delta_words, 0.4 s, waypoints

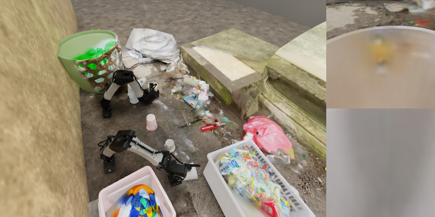R 76 1005 289, 31 95 6, 22 -1 -98, 94. L -102 992 1054, 12 18 98, 99 3 -13, 94. Camera 1034, 0 77 64, 100 0 0

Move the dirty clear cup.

R right 1 up 1 tipaway 0 open 1 L right 4 up 3 away 5 ccw 1 tipright 1 open 1
